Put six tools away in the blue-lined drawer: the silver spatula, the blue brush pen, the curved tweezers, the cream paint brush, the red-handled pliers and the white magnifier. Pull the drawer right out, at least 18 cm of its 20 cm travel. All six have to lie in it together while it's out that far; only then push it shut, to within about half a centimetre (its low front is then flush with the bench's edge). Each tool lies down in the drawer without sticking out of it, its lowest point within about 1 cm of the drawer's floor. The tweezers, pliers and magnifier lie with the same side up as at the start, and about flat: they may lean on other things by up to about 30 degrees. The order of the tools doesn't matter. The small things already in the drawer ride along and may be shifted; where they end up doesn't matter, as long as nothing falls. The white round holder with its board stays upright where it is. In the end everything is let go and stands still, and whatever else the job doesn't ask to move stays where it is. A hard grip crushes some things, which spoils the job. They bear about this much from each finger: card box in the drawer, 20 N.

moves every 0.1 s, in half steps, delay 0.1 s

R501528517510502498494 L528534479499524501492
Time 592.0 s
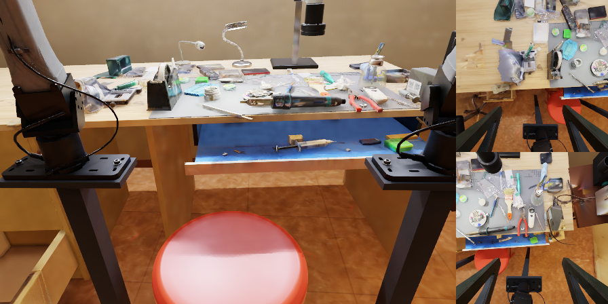C529 R598495417503589545600499495092 L420495429502589545600500497092

R503554532520502496494 L558568458499548504492
R501582540520504499491 L582594448496568504488
R500590541518506501493 L592598449497580506492
R499604548513506504490 L590606453495584506488
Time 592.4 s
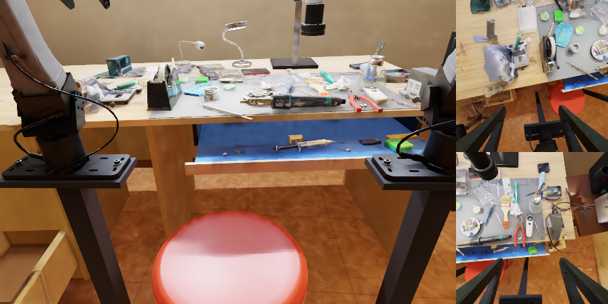C529 R600505425506584554600497494083 L428509422509591540597500477079

R498618552507506504493 L590612453493584507491
R496618551509506505491 L590612453495584509488
R496618551509506505493 L589610452496584507492
R497616547510506504490 L587616450492584509488
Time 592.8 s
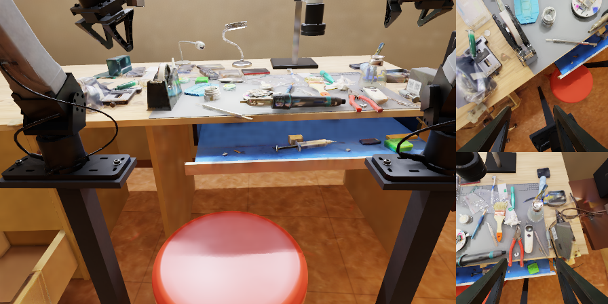C529 R601526437507577563600499492069 L444532414521594526576501435061

R496614548510506504493 L586624449489582512491
R497612544507506504493 L584626448489582512488
R497612541506506503495 L580626443491580513492
R497600533503506503495 L575618446495574512490
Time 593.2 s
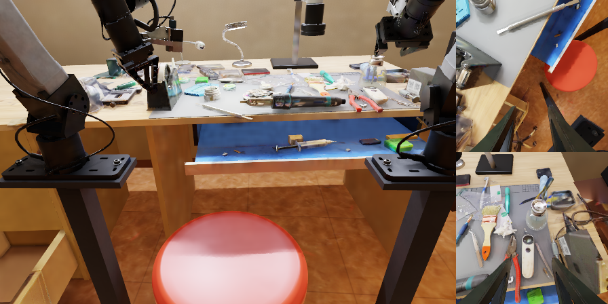C529 R602542446508571570599499490060 L457551407524596513546500411047

R495592526500506503500 L569616449498570511493
R496570519 L552610459499556510494
R496554513 L540604466497544509500
R495530506 L523584475499530507500
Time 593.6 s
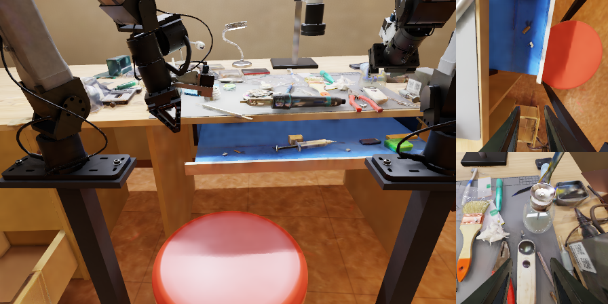C529 R603557451509570571599499488057 L470573400523597503512500401036

R493516502 L515566481497522506500
R492506500 L505538488499514504500
R492506500 L503518491500510503500
R492506500 L503504494501508501500
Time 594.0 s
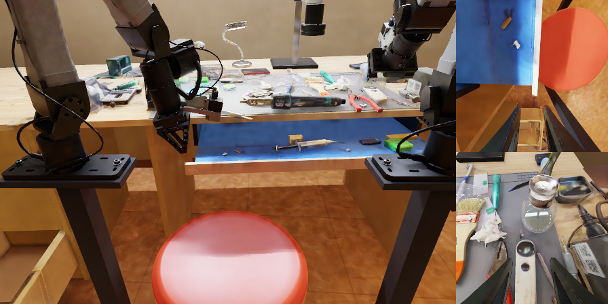C529 R603558452509570570599499488057 L472580399521598500506499400036

R493506499 L503502497501508499500
R496506499 L503502497501506499500
R497504500 L503502497500506500500
L501502496
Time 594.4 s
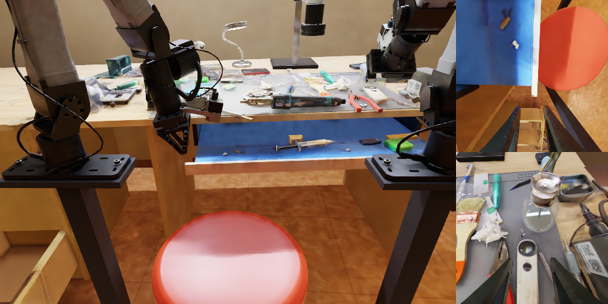C529 R602558452509570570599500487057 L472581399521598500505499400036

hold
hold
hold
hold
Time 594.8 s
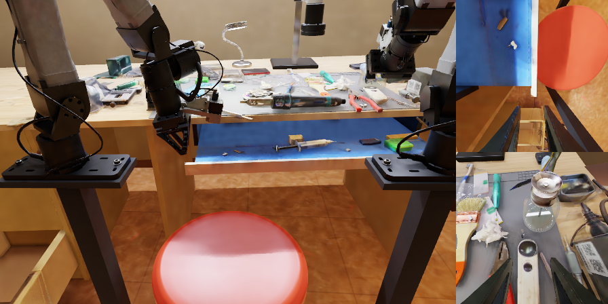C529 R602559452509571570599500487057 L472581398520598500503499400036

R496508504501498499500 L504526498
R490518510504498498500 L508550497
R490528507 L504562490
R494534503 L497560486
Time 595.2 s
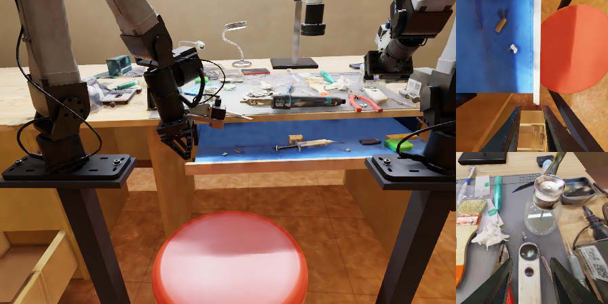C529 R601560453509569572599500488057 L473586399522598501501501400036

R500528500 L497544492
R500522500 L496534493
R501514499 L497518497
R500506500 L497508497
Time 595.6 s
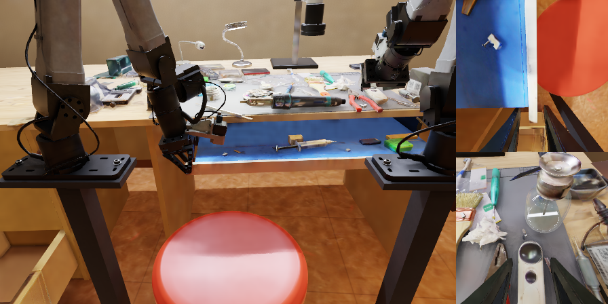C529 R600565453509569572599500488057 L473594398521598500500499400036

L499502499500496500464
L499500499500496500464
L499500499500496500489
L499500499500496500491
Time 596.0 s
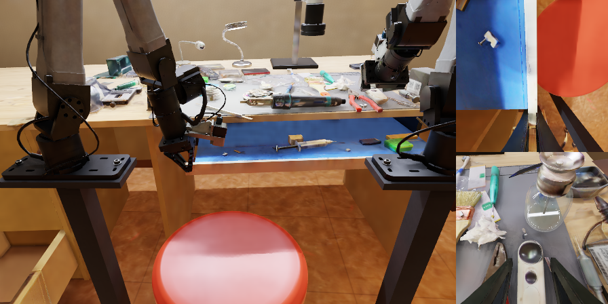C529 R600565453509569572599500488057 L473594398521598500500500400010

L499500499500496500491
L499500499500496500491
L504494484503496497491
L510486469505496494491
L509488443503498494491
L510488427500498494491
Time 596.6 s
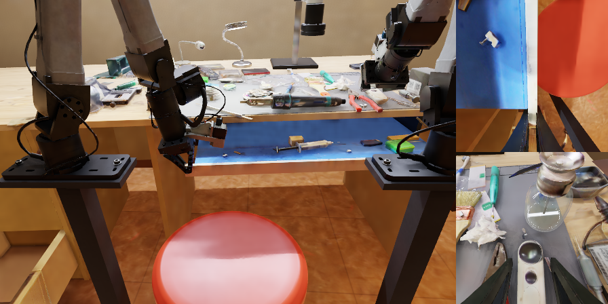C529 R600565453509569572599500488057 L473594395521598501501501400011

L510488422500498494491
L511488420500498494491
L506494423497498497491
L499500431496496502491
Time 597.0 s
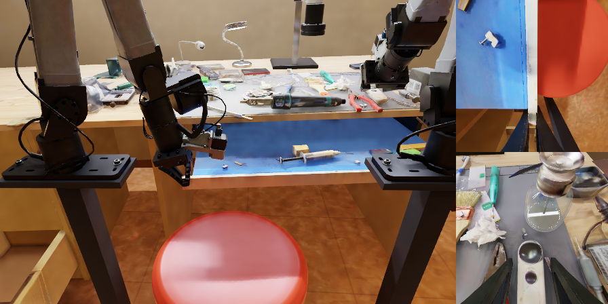C529 R600565453509569572599500488057 L473594382521598501501501400011

L498500449
L500500462
L499500477
L500500489
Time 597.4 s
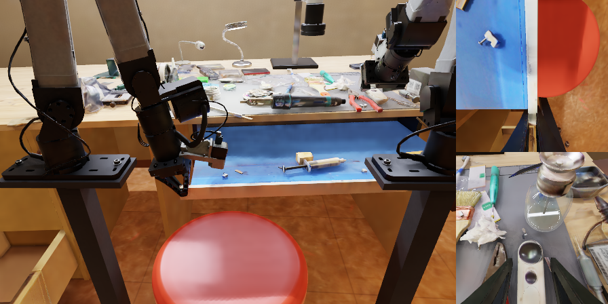C529 R600565453509569572599500488057 L473594374520598500501500400010

L500500494
L498500496
L498500496
L498500496
L498500496
L498500496
L498500496
L498500496
L498500496
L498500496
L498500496
R500500500500500500460 L498500496499498499525
R500500500500500500460 L498500496499498499525
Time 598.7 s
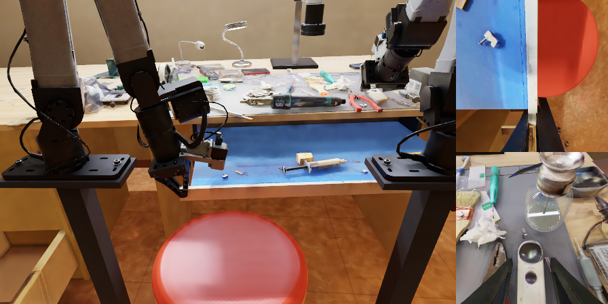C529 R600565453509569572599500488036 L473594373520598500501500400017

R500500500500500500464 L498498496499498499517
R500500500500500500465 L504498498
R500500500500500500465 L506498500
L504496501
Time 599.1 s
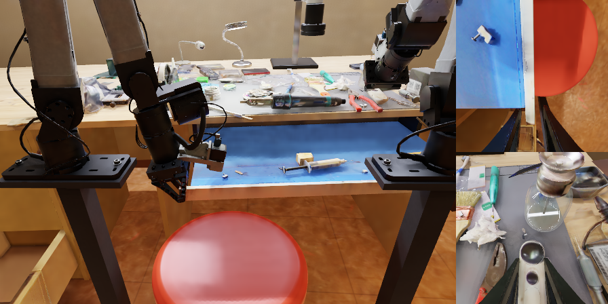C529 R600565453509569572599500488036 L473594373520598500501500400034

R501456487503500500490 L519460509501494493500
R502412474507500498490 L536424517504492487500
R489384459513498495490 L548388528507474484500
R479372455520498494490 L549370535507458484500
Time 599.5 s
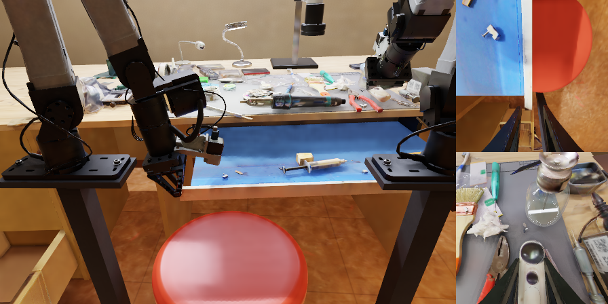C529 R600560450509571570599500488036 L472588372519598499504499400034

R442420430514494497490 L535352541507434487500
R414466414507492498490 L529340549505416488500
R389502402501492501490 L531362567508402491500
R385514401500494503490 L528388581508394494500
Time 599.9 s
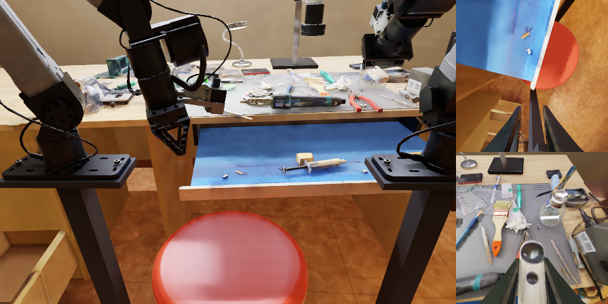C529 R587547439505566575600498494036 L475565375520598504533497406034

R388516401502498504490 L529432598507392493500
R393518400500502506490 L534458613511390488500
R396520403499504504490 L534478619512392490500
R396522409499508504490 L531482622515392490500
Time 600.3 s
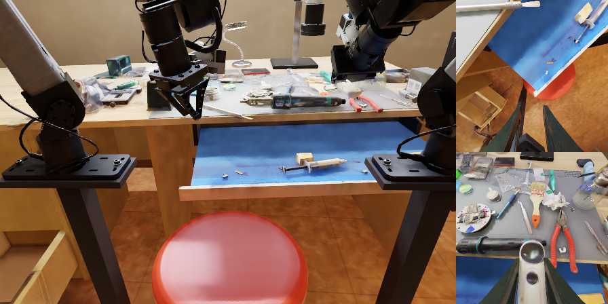C529 R562551422495568573600499508036 L481556388518597515576496435034

R394512415503510506490 L528486625517392491500
R390502419506514511490 L526486625517392494500
R387494433509516514490 L520488622518390498500
R381488443512518519490 L516488621520390499500
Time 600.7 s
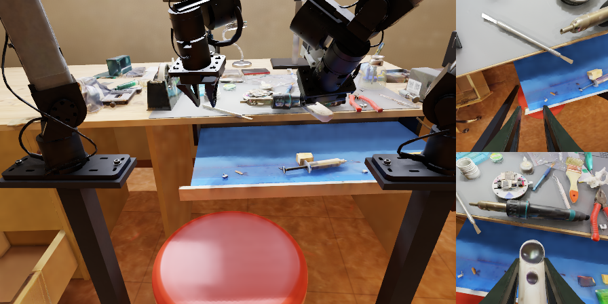C529 R540557404490573568598497517036 L487556404509596526598496481034

R394516473512522519490 L513490618520390502500
R407540500511524518490 L514488623523390502500
R428568536510528512490 L510502616523392505500
R440584553509526508490 L504514607523392505500
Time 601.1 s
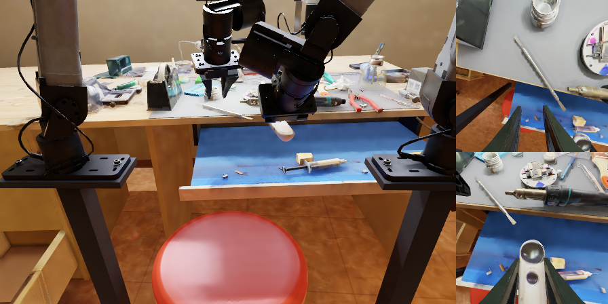C529 R521565398490571570599501512036 L492556420490595530595499532034

R473588552506522500490 L492534582519408506500
R506586544504518493490 L485546566519424506500
R515556536505512494490 L476548540514448508500
R510532531507508498490 L473544526512468508500
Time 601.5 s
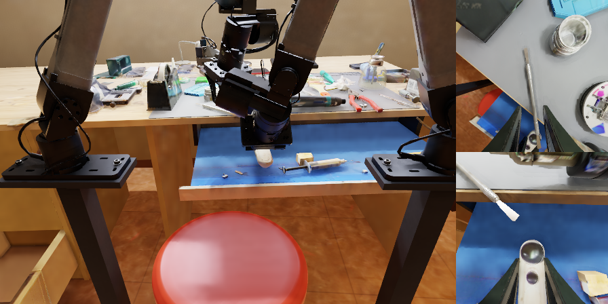C529 R516582402497571570600500504036 L493564429474593526572500569034

R504504525507506501490 L481524518509484505500
R506496520507504498490 L485514510506494508500
R505492518506504497490 L482512508505496510500
R506492517506504497490 L482510508505498510500
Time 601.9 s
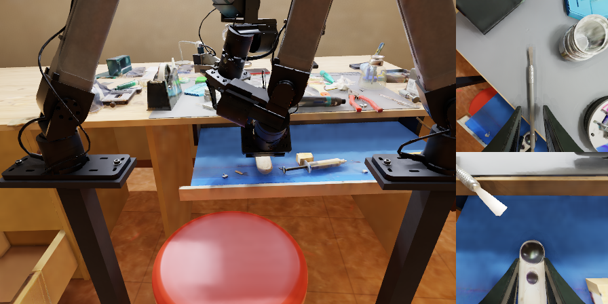C529 R516585404497571570600501503036 L492567430473593526566498575034

R505492518506504497490 L479510511503498511500
R506492517506504497490 L481510512503498511500
R506492514 L481508512505498510500
R503494508 L481508512505498510500
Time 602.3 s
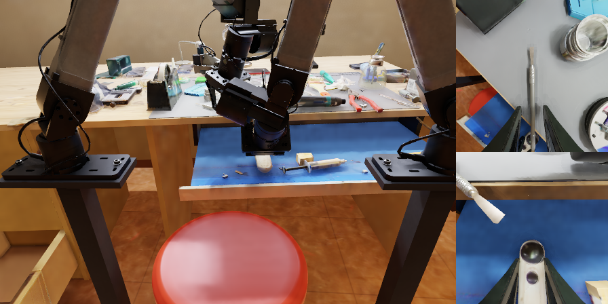C529 R517585405498570571600501501036 L492567430472592526566498575034

R502496504 L485506510503498508500
L489506506502500507500
L493504504
L497498503
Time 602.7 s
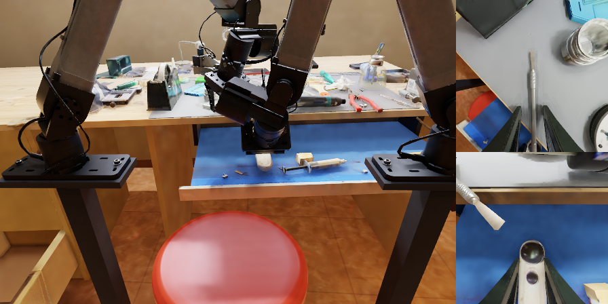C529 R517584406499569572600500501036 L491568431469591528566500575034

hold
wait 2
L501500501
L501502501
R500500500499500501514 L501502501499500499466
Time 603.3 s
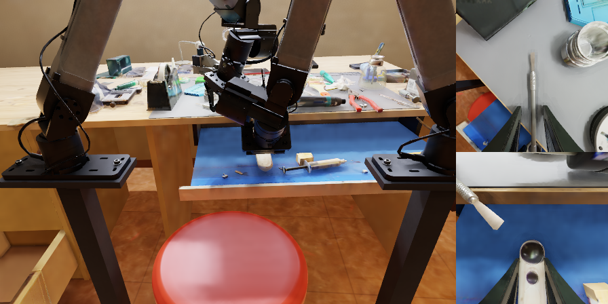C529 R517584406499569572600500501036 L490568431468591528566500575034

R500500500499500501513 L500502500499500499466
R500500500499500501511 L501502499499500499490
L500502497499500499492
L501502496499500499492
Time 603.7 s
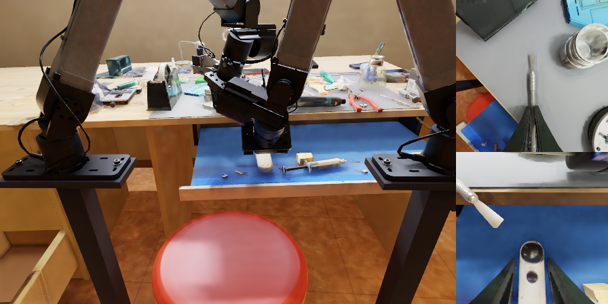C529 R517584406500569572600500501047 L490568432468591529565499576009

L501502496497500500492
R500470494500498503500 L503494497499500499492
R500438489500498506500 L506486500
R506406473502498515507 L506488500
R513392460502500527507 L507488501
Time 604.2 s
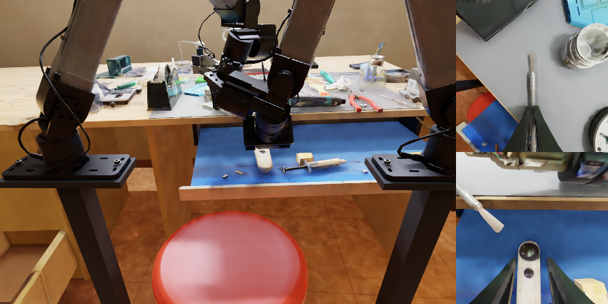C529 R518576406499569572600500501050 L490568431468590528565500576009

R543400463498504528509 L510488504
R564410475494510530507 L512488505
R592440510485512522505 L510488504
R613468537476512514500 L510488504
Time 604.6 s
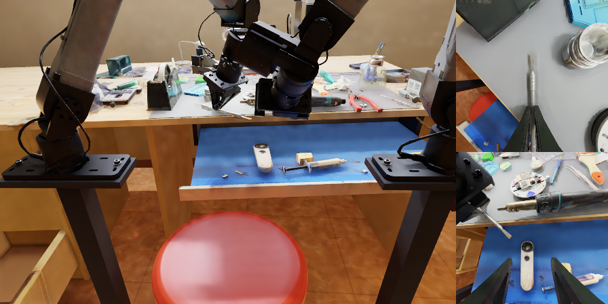C529 R527558404492568573599516496060 L490568431468591527565501576009

R625488559470506502500 L510488507
R618492564467496497500 L509488505
R615506561460490493500 L501464482504506496492
R611514560456484492500 L491440456504512496492
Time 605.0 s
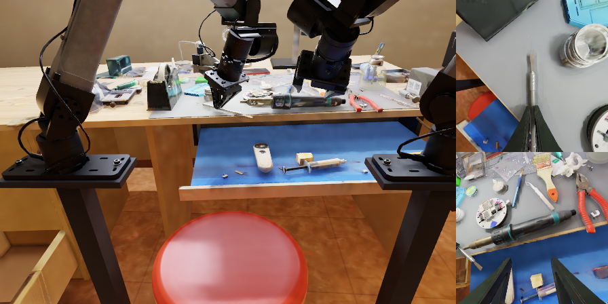C529 R550555416502577564596515479060 L491567431468591528565500576009

R599500570459482500500 L490440420504534496492
R596494576462482503500 L500456388505556494492
R590494579466480504500 L502492357501580501492
R585496585470480505500 L496514343499592510492
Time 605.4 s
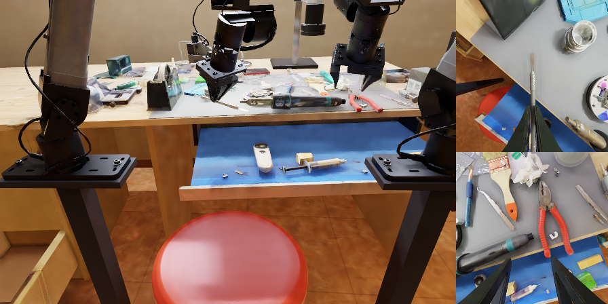C529 R574555427508590543595506470060 L490559419478591535577494564009

R557518583476470502500 L491534355498592514492
R534538581482462499500 L491546374499588513492
R502554565489458498500 L483582421499568513492
R486560553494460495500 L474612454500554514492
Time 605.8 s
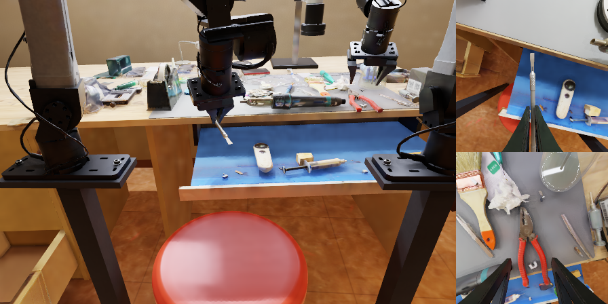C529 R587558441507595531598500478060 L491565396495591542597494523009

R481552529499472499500 L466604501499536516492
R482546508496482502500 L458590527498528520492
R486524506499490504500 L478544564500520511492
R489512509500494506500 L492516588502516507492
